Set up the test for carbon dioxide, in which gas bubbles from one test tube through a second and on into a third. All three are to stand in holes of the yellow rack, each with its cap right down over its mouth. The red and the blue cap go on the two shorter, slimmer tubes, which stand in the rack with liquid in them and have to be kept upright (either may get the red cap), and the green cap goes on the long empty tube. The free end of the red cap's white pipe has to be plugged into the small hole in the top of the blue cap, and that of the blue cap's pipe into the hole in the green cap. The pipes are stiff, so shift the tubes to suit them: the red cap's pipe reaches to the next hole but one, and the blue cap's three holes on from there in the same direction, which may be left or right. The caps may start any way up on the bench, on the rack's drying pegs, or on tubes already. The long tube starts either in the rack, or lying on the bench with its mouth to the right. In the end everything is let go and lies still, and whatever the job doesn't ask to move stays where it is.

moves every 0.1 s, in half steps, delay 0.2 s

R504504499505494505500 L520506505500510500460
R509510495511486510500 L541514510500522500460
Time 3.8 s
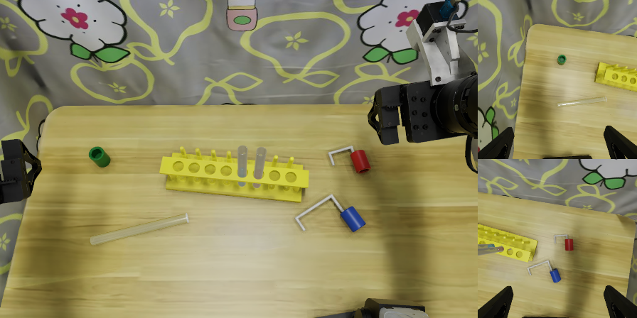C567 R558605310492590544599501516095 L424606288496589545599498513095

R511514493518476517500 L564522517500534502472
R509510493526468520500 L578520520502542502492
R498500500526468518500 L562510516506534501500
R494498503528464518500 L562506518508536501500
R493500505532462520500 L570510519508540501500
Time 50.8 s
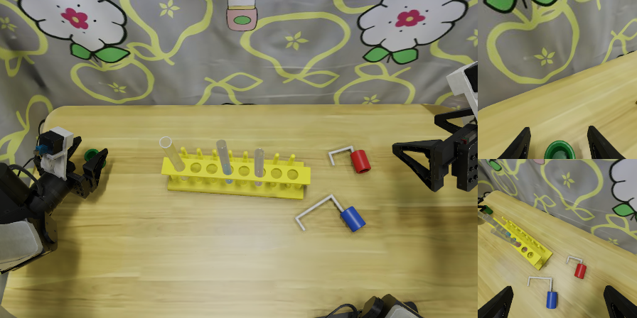C567 R564613306449565557582516555095 L426664325538528588591508459061

L501532492508498487500
L499518496508498489500
L496508497511498491500
L494510497511498491500
L497522492507498491500
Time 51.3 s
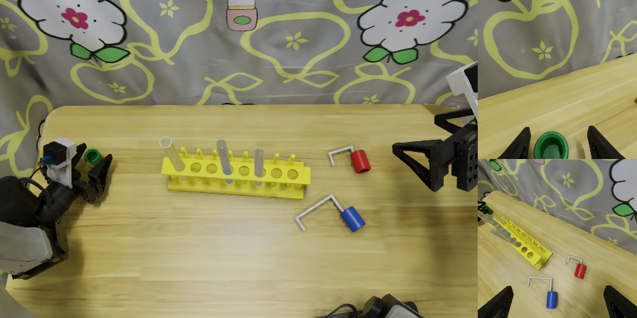C567 R564613306449565557582516555095 L427668324537522590592504461061

L497520492505498491500
L497512496505498493500
L496506497504498497500
L496508497
L497512496
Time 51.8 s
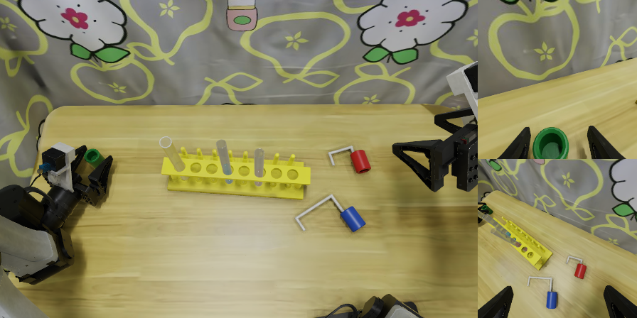C567 R564613306449565557582516555095 L427670323537517591593502462061

L499516496
L499516496
L498510498
L498504500
hold
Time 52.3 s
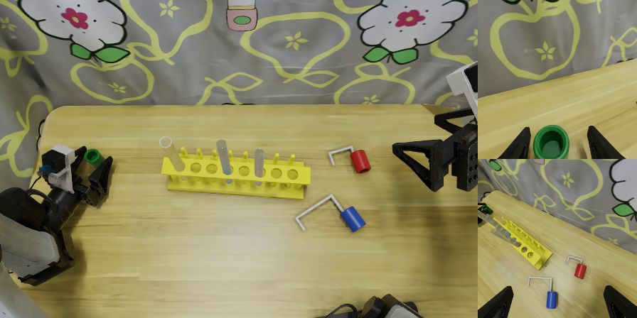C567 R564613306449565557582516555095 L426670323537516592593502463061

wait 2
L500502500
L498502502500500498500
L494504501501500496500
L488504502503500494500
L490500503
L494496503
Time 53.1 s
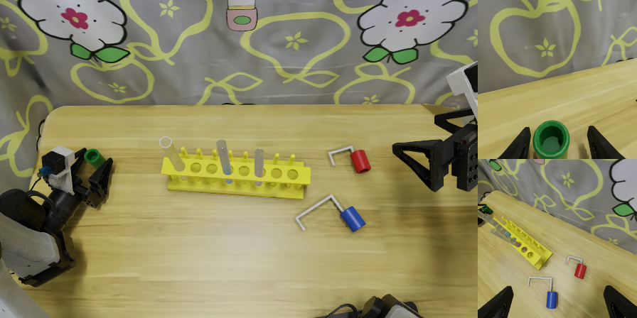C567 R564613306449565557582516555095 L426672323537516592593500463061

L497492504
L499492504
L499494504
L497494504
L497496504
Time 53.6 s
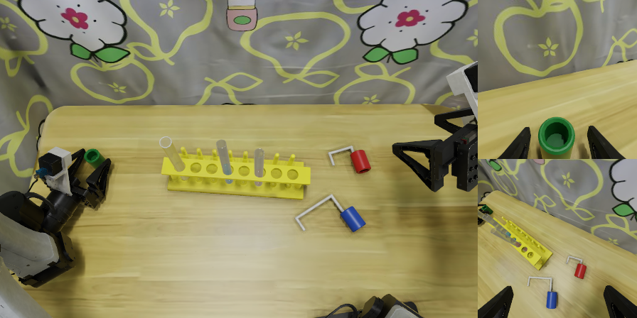C567 R564613306449565557582516555095 L425672323537515592593499463061

L498498502
L500498502
hold
hold
L500500500500500500460
L500500500500500500460
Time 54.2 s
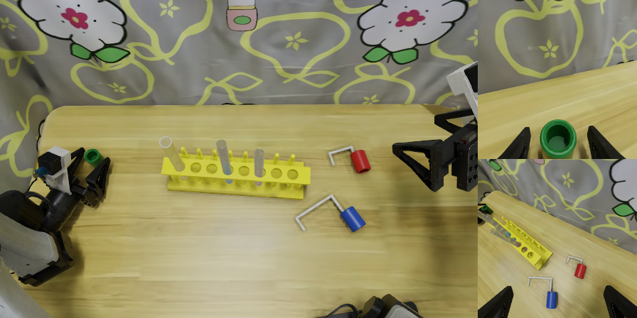C567 R564613306449565557582516555095 L425672323537514592593499463061

L500500500500500500460
L500500500500500500469
L500500500500500500469
L500500500500500500469
L500490500
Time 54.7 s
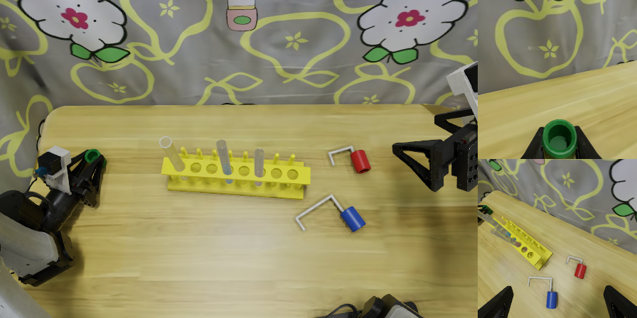C567 R564613306449565557582516555095 L425672323537514592593499463032

L500480500
L500466500498500502490
L500452500496498503490
L502454500491496507490
L502472498485494510490
L503494496476494511490
L505508495472494512490
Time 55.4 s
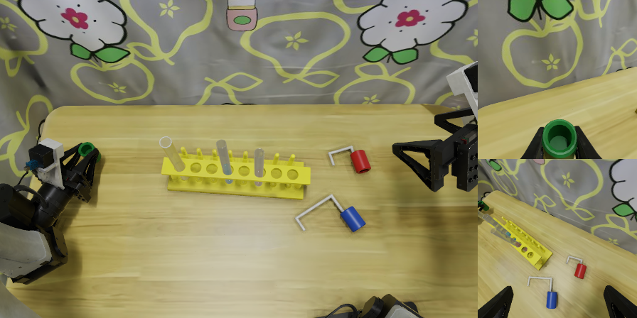C567 R564613306449565557582516555095 L424664324536514592593501464032

L507508495470496514490
L504506497472496516490
L502500498471496518490
L504500497471498520490
L507500495471498520490
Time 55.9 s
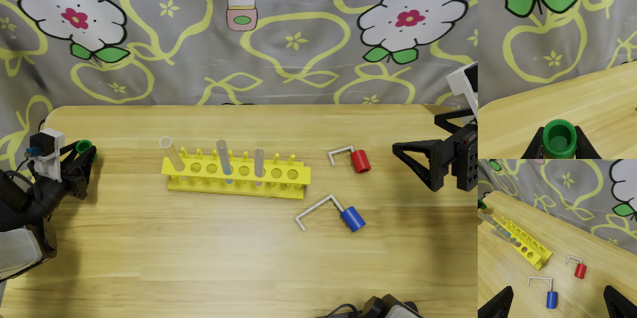C567 R564613306449565557582516555095 L424662324532529590594503466032

L507500491469500522490
L511502489467502524490
L514502488466504526490
L516508484464506529490
L519514480460508531490
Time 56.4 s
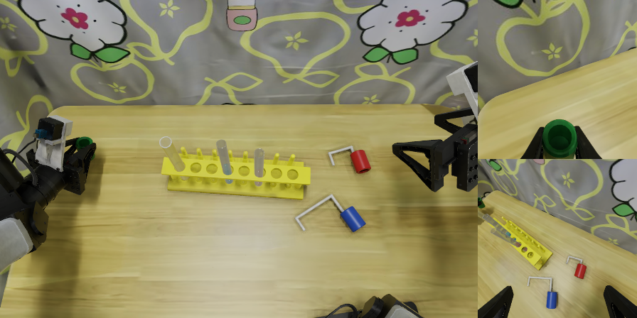C567 R564613306449565557582516555095 L425660324527546584593509465032

L519518478457510533490
L517518476457514535490
L516518474457516537490
L514520472455518538490
L514526470455522538490
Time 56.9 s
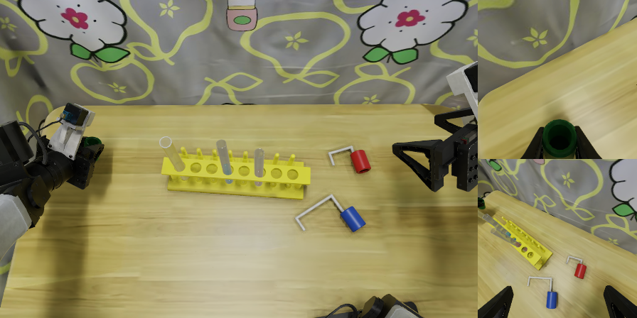C567 R564613306449565557582516555095 L428661324522567571588517456032

L512534467451522536490
L509542463449524534490
L509540461449526534490
L509536461451528534490
L509530461453530534490
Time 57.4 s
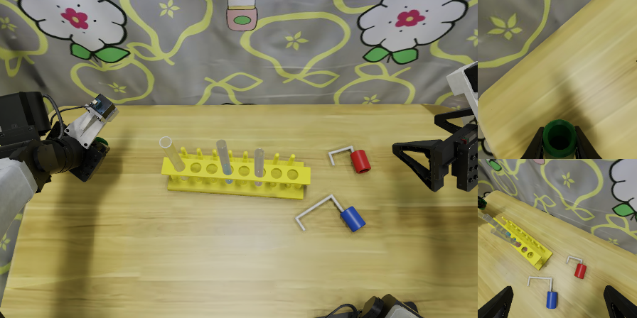C567 R564613306449565557582516555095 L430663324514585552577523441032

L507528463453532532490
L503528462451532532490
L501526462451534532490
L502526458452536530490
L502524456452536530490
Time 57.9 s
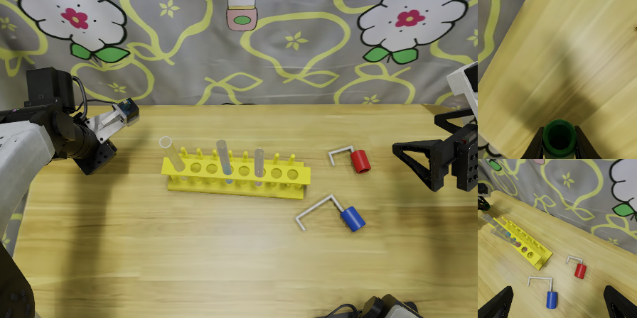C567 R564613306449565557582516555095 L432667323504595529561521424032

L500522456452538528490
L498520457450538528490
L498518457450538528490
L496512457459528521490
L496504455470520514490
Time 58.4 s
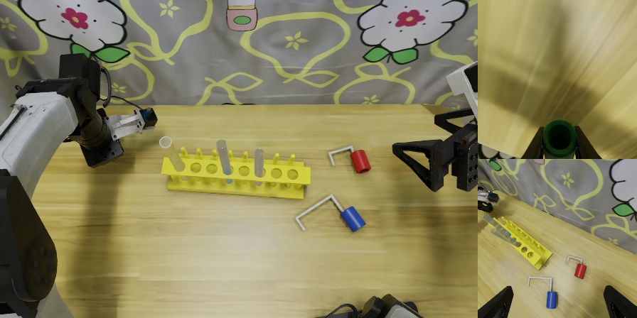C567 R564613306449565557582516555095 L433671324492599509542512410032

L496498457477512509490
L497496463483508506490
L498496467485506504490
L500496470485506504490
L501496474488504502490
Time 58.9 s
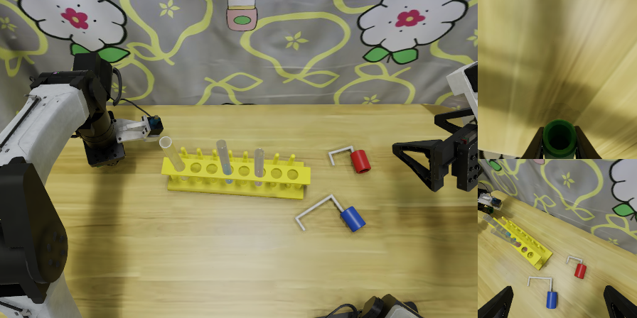C567 R564613306449565557582516555095 L432673322487599501533505406032

L503496480490504503490
L504496488
L503496496
hold
hold
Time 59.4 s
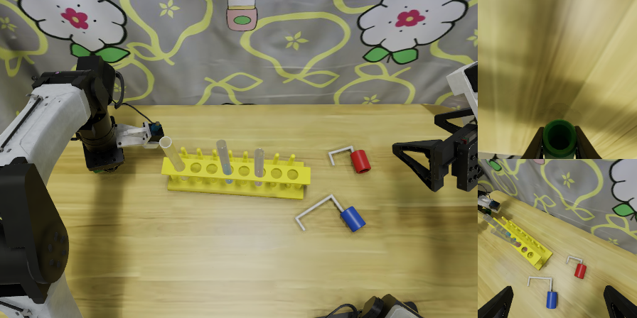C567 R564613306449565557582516555095 L432672318485599495531499405032

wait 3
L500508502503498496490
L500514500503498496490
L500518500
L500524500
L502528498
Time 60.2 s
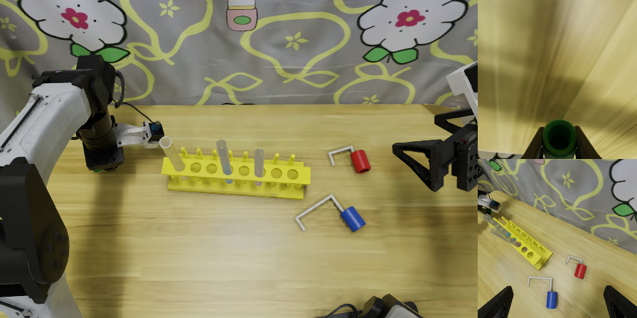C567 R564613306449565557582516555095 L432672318485599495531500405032

L500530498
L501528496
L501532496
L503534496
L501532494
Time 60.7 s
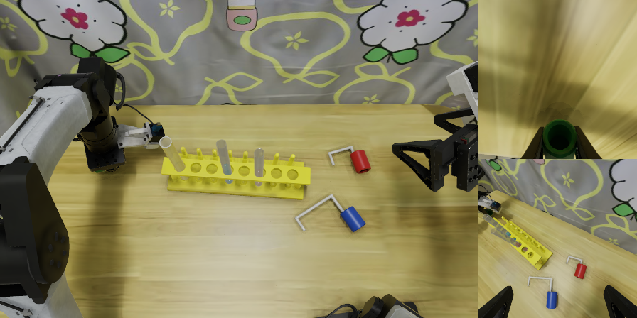C567 R564613306449565557582516555095 L432674319485599496531501405032

L501528494
L501522494
L501520494
L501520492
L501520492
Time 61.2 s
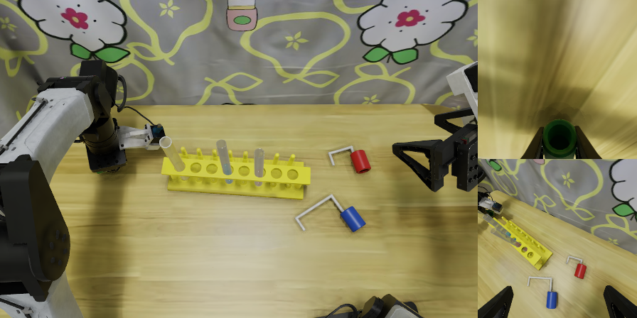C567 R564613306449565557582516555095 L432675319485599497531501405032

L503516494
L502510498
L502504500
L500500500
hold
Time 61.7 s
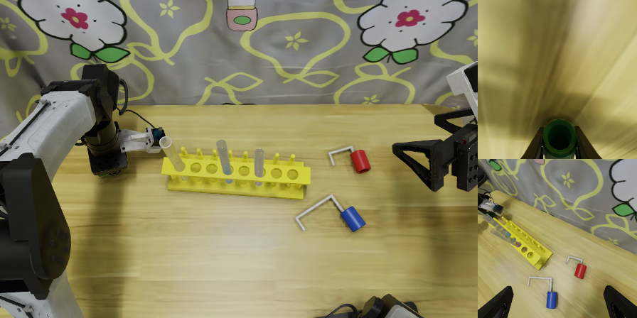C567 R564613306449565557582516555095 L433678318485599495531500405032

hold
hold
L500500500500500500519
L500500500500500500519
L500500500500500500517
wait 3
L500488498
L502478500
L506456501
L510434503
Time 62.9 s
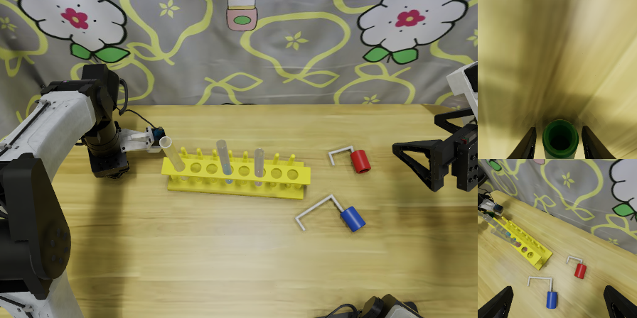C567 R564613306449565557582516555095 L433678318486599496531500405049

L507422505
L504418501
L503434494504484499512
L503446494506468497512
L503454496511454495506
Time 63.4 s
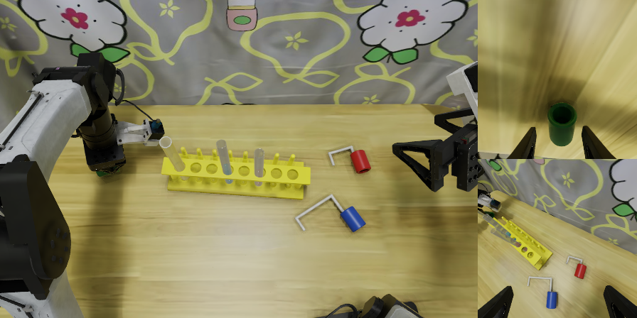C567 R564613306449565557582516555095 L433671319486599494531498405052

L504456503513448496500
L499456506515442494500
L497456508517440494500
L495456505515440494500
L497456506515440496500
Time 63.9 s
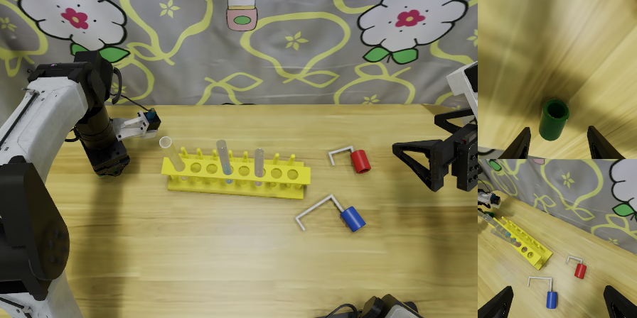C567 R564613306449565557582516555095 L434670317490599492554498416061

L499456506515440496500
L499458508515440496500
L497456508515438494500
L495458507513438494500
L495458505513438494500
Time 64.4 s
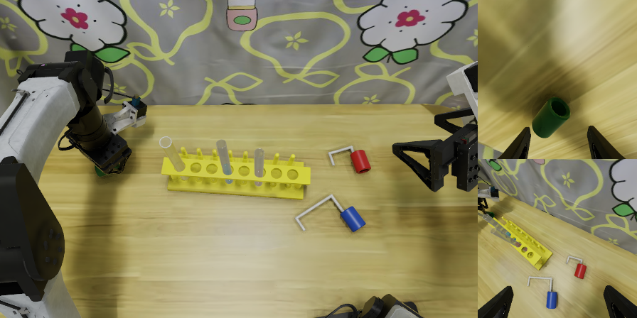C567 R564613306449565557582516555095 L433670317495600493579499439061

L497460506511440495500
L499458506511440495500
L497460506511440495500
L497460506511438493500
L495460505509438493500
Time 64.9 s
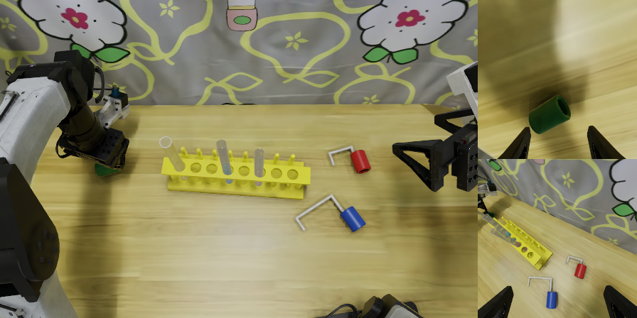C567 R564613306449565557582516555095 L433669316501600494595497469061

L495460505509438495500
L497464504507440495500
L497464504507440495500
L496464503507440495500
L496464503507440495500
